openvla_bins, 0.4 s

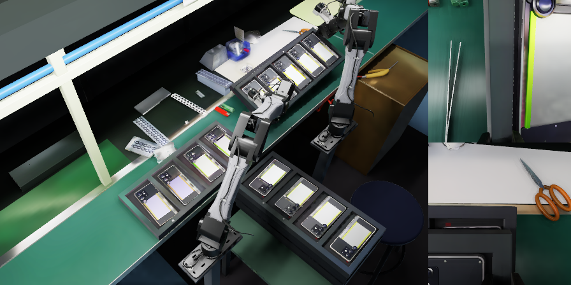R 476 -500 1751, -41 4 91, 72 -60 35, 16. L 204 -107 1548, -13 8 99, 73 -66 15, 18. Camera 1236, -1 -61 -79

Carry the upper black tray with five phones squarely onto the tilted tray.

132 126 133 128 128 129 0 132 125 133 129 128 127 0
